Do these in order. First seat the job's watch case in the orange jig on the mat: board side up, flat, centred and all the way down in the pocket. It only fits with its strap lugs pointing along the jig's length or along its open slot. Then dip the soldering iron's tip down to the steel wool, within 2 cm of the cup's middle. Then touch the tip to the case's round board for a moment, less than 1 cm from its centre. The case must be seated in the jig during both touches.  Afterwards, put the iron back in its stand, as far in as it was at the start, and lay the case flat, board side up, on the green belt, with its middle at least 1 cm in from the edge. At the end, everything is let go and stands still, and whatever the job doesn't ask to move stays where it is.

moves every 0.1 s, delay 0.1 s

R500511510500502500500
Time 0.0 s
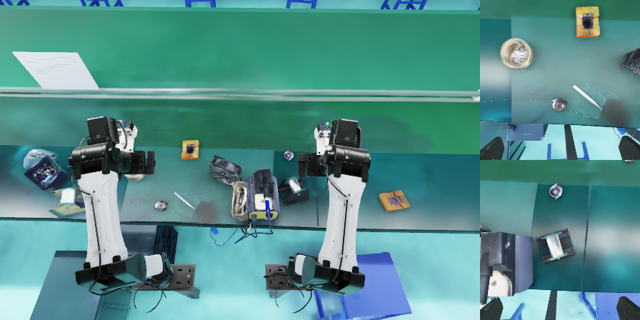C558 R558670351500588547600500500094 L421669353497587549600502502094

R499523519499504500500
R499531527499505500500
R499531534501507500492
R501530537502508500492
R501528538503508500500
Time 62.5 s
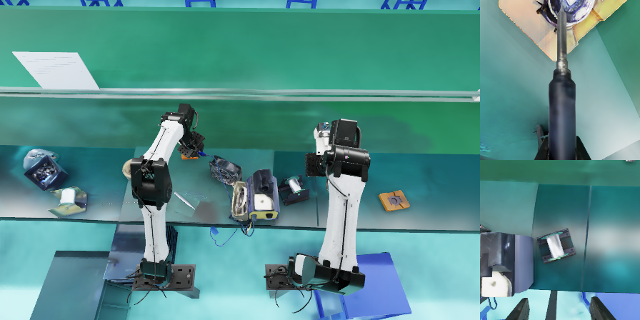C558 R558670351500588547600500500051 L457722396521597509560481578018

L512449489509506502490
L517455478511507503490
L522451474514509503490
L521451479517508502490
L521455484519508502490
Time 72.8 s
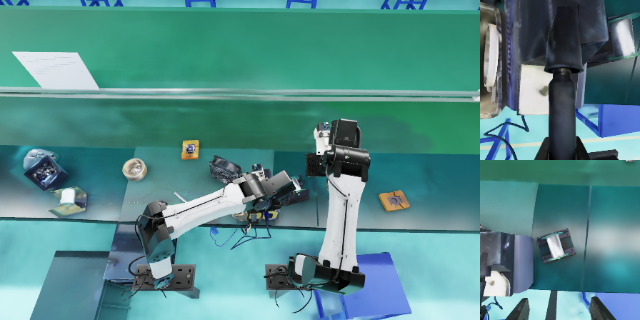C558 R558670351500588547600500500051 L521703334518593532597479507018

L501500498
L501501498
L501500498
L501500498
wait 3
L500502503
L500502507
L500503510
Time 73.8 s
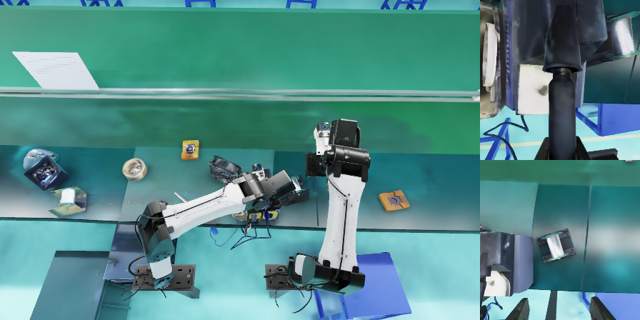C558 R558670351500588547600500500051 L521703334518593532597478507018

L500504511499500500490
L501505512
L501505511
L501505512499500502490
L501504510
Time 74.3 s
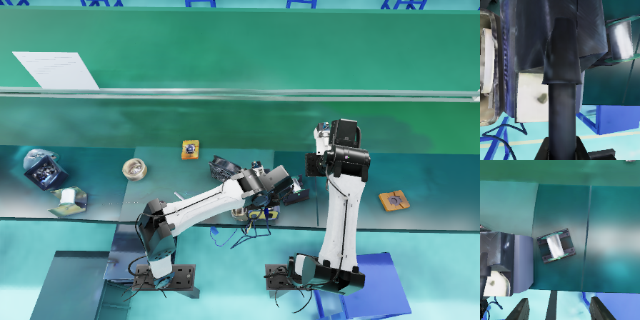C558 R558670351500588547600500500051 L522704338520594529597477508018

L500504507
L500503504
L500503504
L500503504
L500503504
L500503504
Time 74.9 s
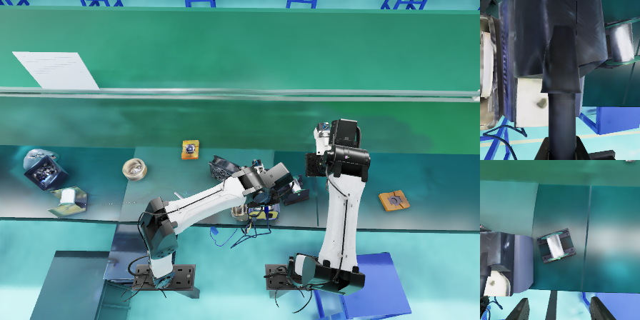C558 R558670351500588547600500500051 L522704338519594529597478507018

L500503504
L500503504
L500503504
L500503503
L500502503
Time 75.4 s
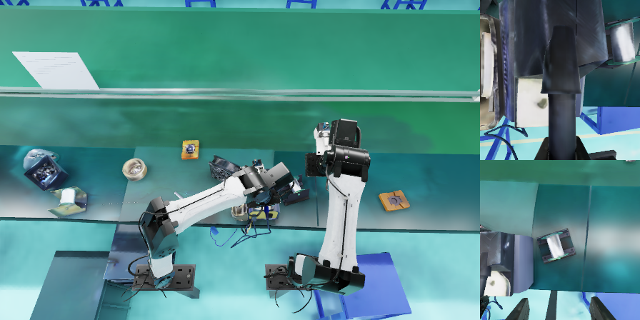C558 R558670351500588547600500500051 L522704339519594529597478508018

hold
L498498498
L498498497
L498498497
L498498497501500500514
L498498498501500500506
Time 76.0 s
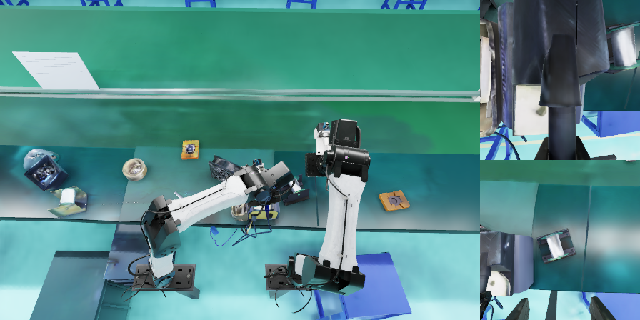C558 R558670351500588547600500500051 L522705340518594529597478508019

L498498498501500500505
L498496498
L499496499
L499495499
L500495499
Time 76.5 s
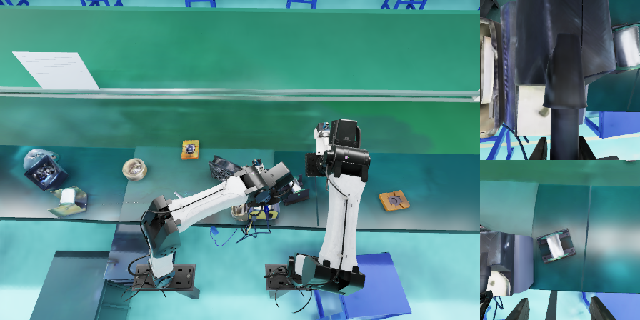C558 R558670351500588547600500500051 L521705340518594529597479508025

L500497499500500499517
L500499499500500500517
L501500499499500500510
hold
hold
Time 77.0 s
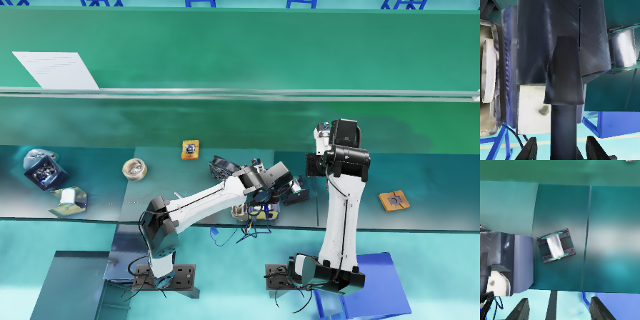C558 R558670351500588547600500500051 L521704340518594530597478508041

hold
L499492496499500500511
L497484494499500500511
L494470491506498500509
L491460488513496500500
L479467497515496500500
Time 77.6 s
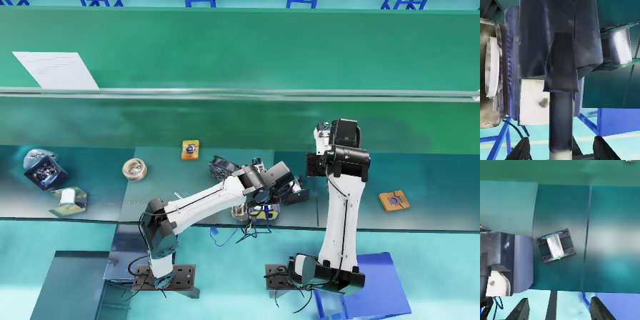C558 R558670351500588547600500500051 L521697336519592535597478506054

L470477510513497498500
L461495525510496499500
L461508533509497500500
L467512536509500500500
L482507527507502499500
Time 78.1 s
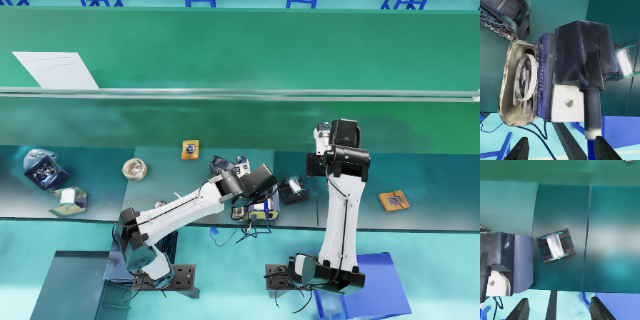C558 R558670351500588547600500500051 L506696341517588544597477509054

L485503528507503498500
L483502530507503498500
L474507534506503499500
L481504526505503498500
L484503526504504498500
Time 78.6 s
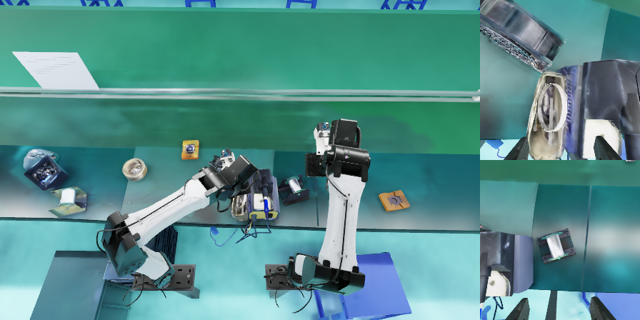C558 R558670351500588547600500500051 L495699352516585550597477508054

L484502528504505499500
L477504533503504500500
L482503526503504500500
L484503525502505500500
L483503528502505500500
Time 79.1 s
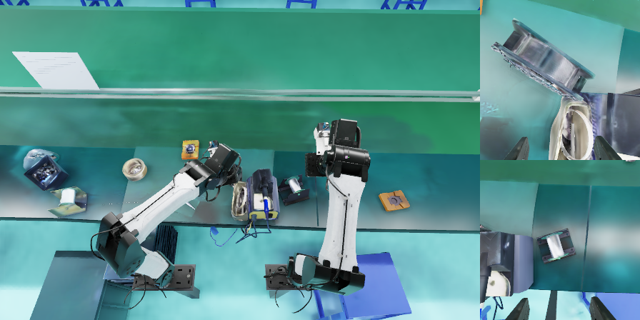C558 R558670351500588547600500500051 L485700362515584551597478507054

L476504534502504501500
L483505528501504501500
L486507528500505502500
L485507532500505503500
L479504539501504503500
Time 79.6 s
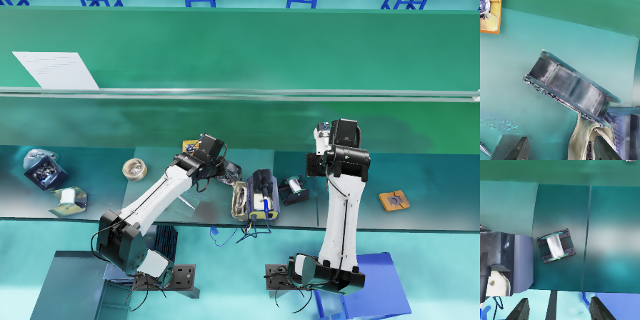C558 R558670351500588547600500500051 L475702372512586550598482508054

L484501533502504502500
L486503532502504502500
L485506534501504502500
L480509541501503503500
L484507533501503502500
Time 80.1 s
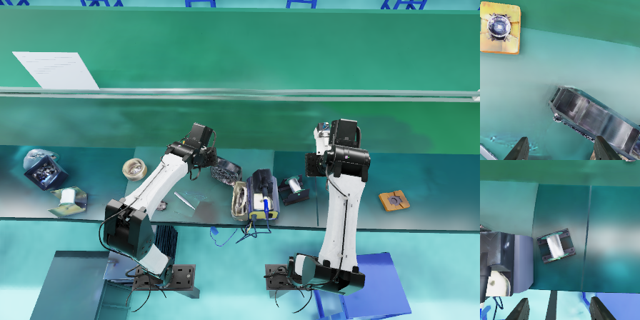C558 R558670351500588547600500500051 L466705382508587549599486509054

L486510532501504502500
L486512533502504502500
L481517540502503503500
L485515533502503502500
L486517532503504502500
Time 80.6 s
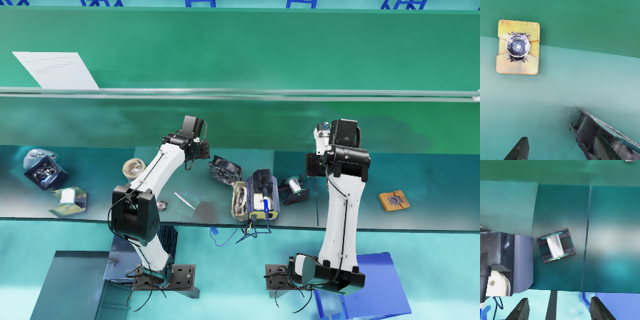C558 R558670351500588547600500500051 L458712392503588547599492508054

L486518533504504502500
L483522539505503502500
L486519533504503501500
L487520533504503501500
L487521534505503501500
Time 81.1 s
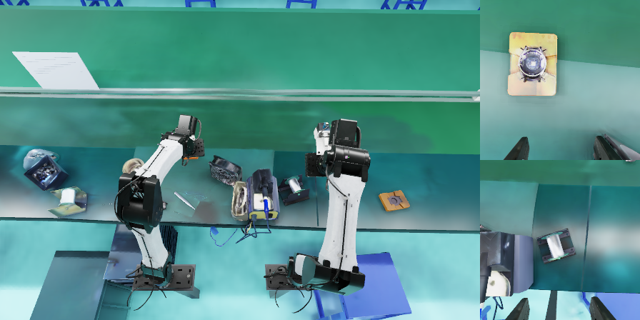C558 R558670351500588547600500500051 L452719399500588547600496507054

L486525538506503501500
L487523531505502501500
L489519529504502501500
L492513528505503501500
L492512528505502501500
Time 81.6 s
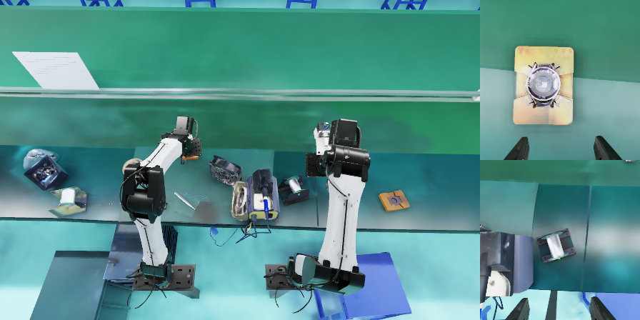C558 R558670351500588547600500500051 L447728407499587549600498506054

L491514524504502501500
L491513520503501501500
L492511518503501501500
L493509518503501501500
L493508517503501501500
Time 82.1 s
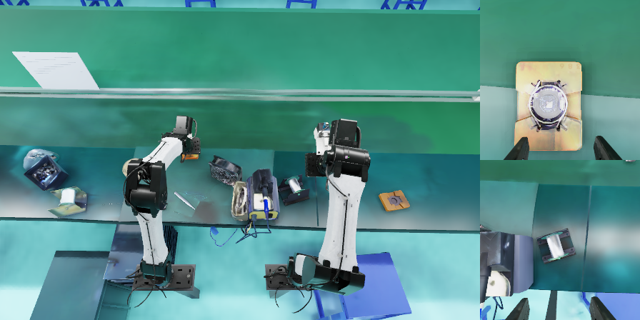C558 R558670351500588547600500500051 L445732412498587550600500505054

L492509517503501501500
L491510516
L492508514
L493506512
L495504511
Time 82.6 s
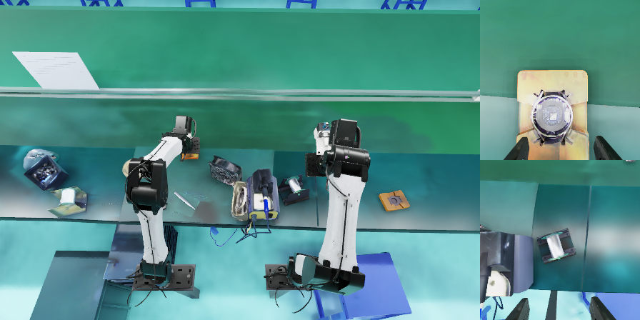C558 R558670351500588547600500500051 L444734413497587550600500505054

L496504511
L496504510
L496504508
L498502505
L500500503
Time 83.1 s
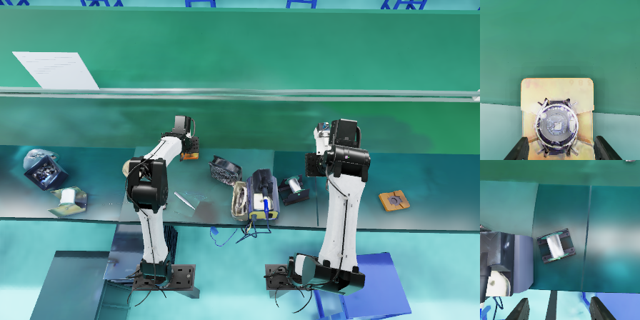C558 R558670351500588547600500500051 L442735416497586552600501505054

L502499502
hold
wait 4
L499506500
L499510502
L498512503
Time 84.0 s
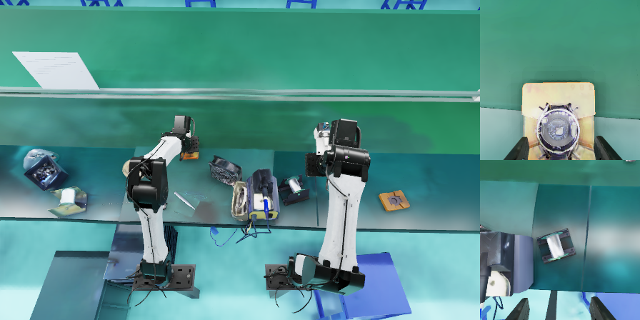C558 R558670351500588547600500500051 L443736416497585552600501504054

L497512503
L497509503
L497507502
L498507501
L498509500
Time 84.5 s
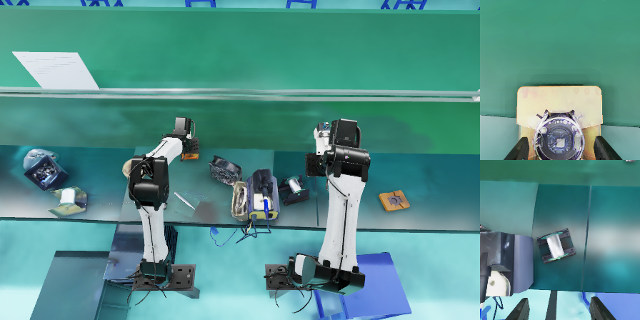C558 R558670351500588547600500500051 L442739418497585552600501504054

L498509499
L498509497
L498508496
L498506495
L498506495
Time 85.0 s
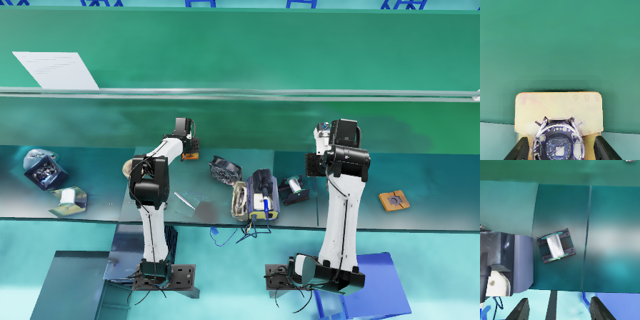C558 R558670351500588547600500500051 L442740419497585553600501504054

L498506495
L498506495
L498504496
L499502498
hold
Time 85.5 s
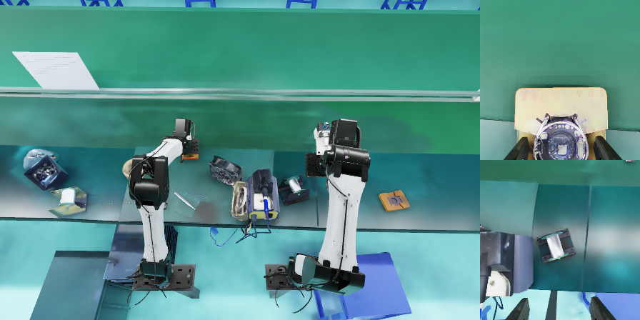C558 R558670351500588547600500500051 L442741418497585552600501504054

hold
L500501499499500500488
L500501499499500500488
L500501499499500500492
hold
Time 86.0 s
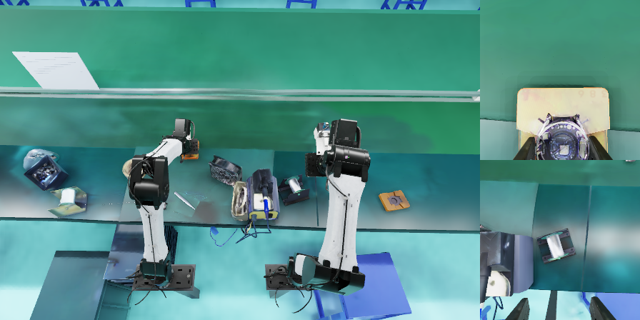C558 R558670351500588547600500500051 L441741418497585552600501505042

hold
hold
L501500499499500501486
L501500499499500500486
L501500499500500500489
L501500499500500500489
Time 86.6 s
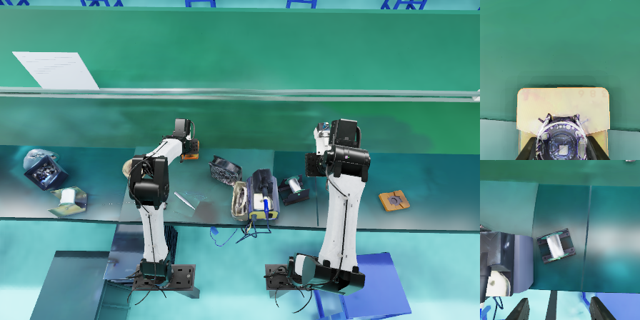C558 R558670351500588547600500500051 L441741418497585552600501505040

L501501499500500500489
L501495500
L501490501502500500490
L501482502503500500490
L501475503505500500490
L501464503505500499490
L500453503505500499490
L488456513505500499490
L476461523506501500490
L473470524506501500490
L467489523503501500490
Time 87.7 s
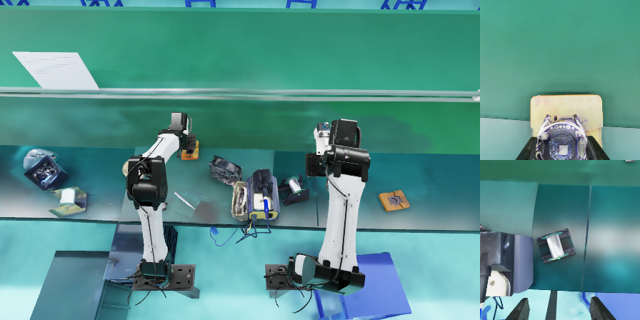C558 R558670351500588547600500500051 L435731422497584554600500505040

L468506520
L468513522498503500490
L468510522499503500490
L470504523501504500490
L475500520502504500490
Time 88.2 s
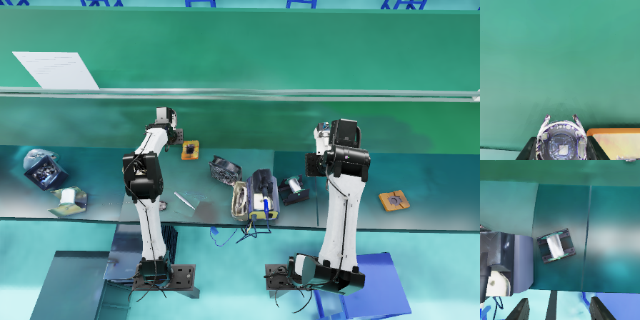C558 R558670351500588547600500500051 L423737429497586550600500505040

L481499517502504500490
L486498514502503500490
L491501511502502500490
L495502508502502500490
L496503507503502500490
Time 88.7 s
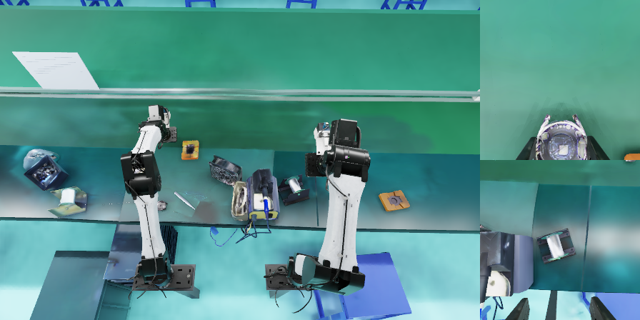C558 R558670351500588547600500500051 L417741432498587549600500502040

L496502508503501500490
L495501509504501500490
L495501509504500500490
L495500510505500500490
L495499510505500501490
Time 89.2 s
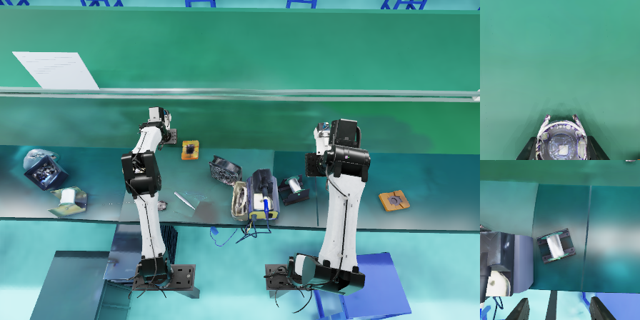C558 R558670351500588547600500500051 L417743431499588548600500501040

L495499510505500501490
L495499509505500501490
L495499509505500501490
L496499508504500500490
L496499506503500500490
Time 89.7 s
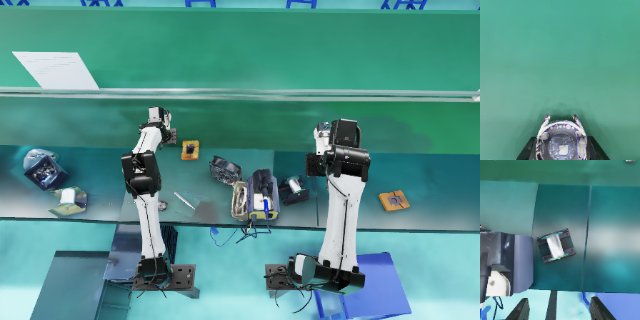C558 R558670351500588547600500500051 L416743433499586550600500501040

L498499503
L499499502
hold
hold
hold
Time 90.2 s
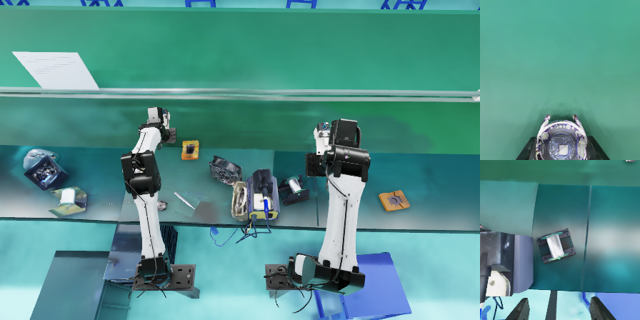C558 R558670351500588547600500500051 L416743434499585552600501502040

hold
L501500499499500500514
L501500499500500500511
L501500499500500500508
hold
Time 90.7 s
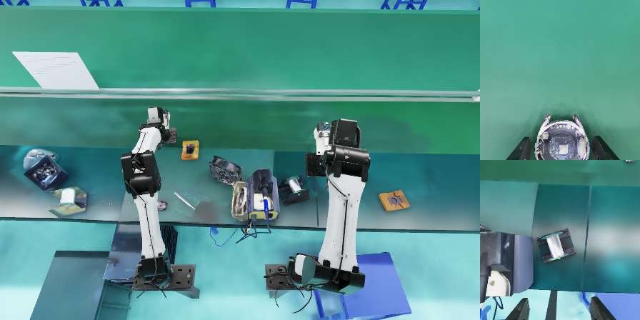C558 R558670351500588547600500500051 L416743434499586552600501501051

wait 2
L500494501
L500489501502500500500
L500481502503500500500
L500473503504500501500
L500462503504500501500
L500452503504500501500
L500441498505500501511
L501433493506500501511
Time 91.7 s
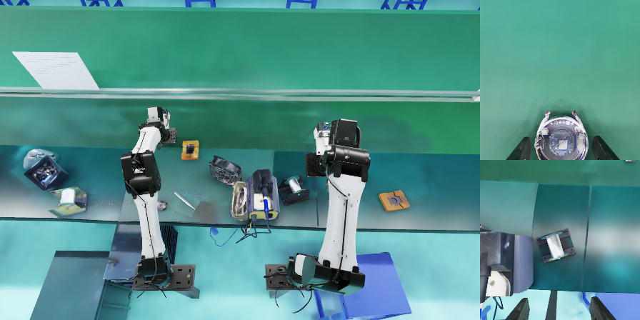C558 R558670351500588547600500500051 L416740434499586551600500501055

L502431486505500501515
L502437482504500501509
L502458485502500500505
L501476489
L501487493
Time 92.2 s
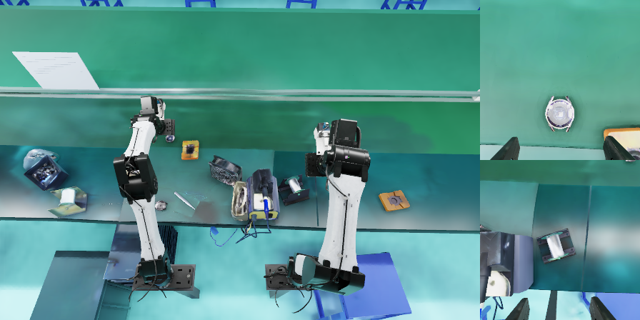C558 R558670351500588547600500500051 L416723430498583555600501501069

L501490495
L500488497
L500487498
L500487499
L500486500
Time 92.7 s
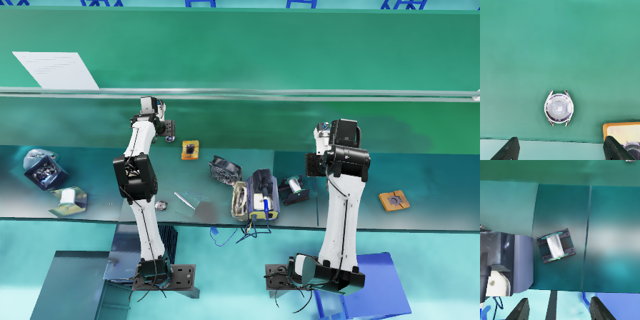C558 R558670351500588547600500500051 L417723429499584554600501501069

L500487501
L500492501
L500497501
hold
hold
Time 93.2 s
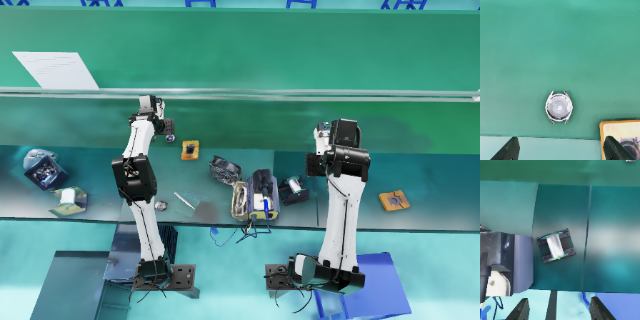C558 R558670351500588547600500500051 L417720429499583555600501501069

hold
hold
hold
hold
hold
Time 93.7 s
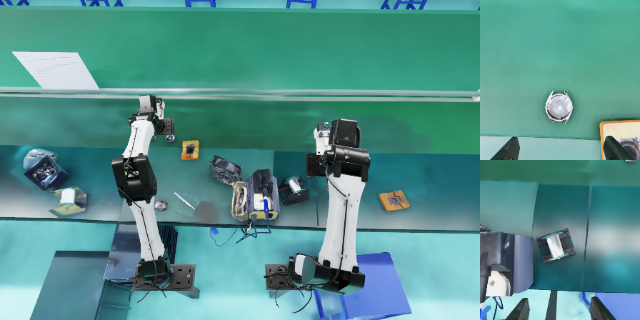C558 R558670351500588547600500500051 L417720429499583555600501501069

hold
hold
hold
hold
hold
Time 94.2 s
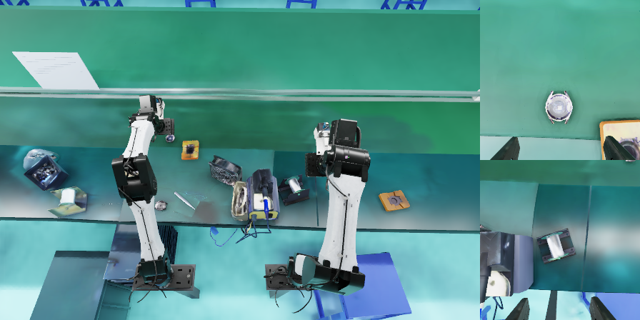C558 R558670351500588547600500500051 L417720429499583555600501501069

done
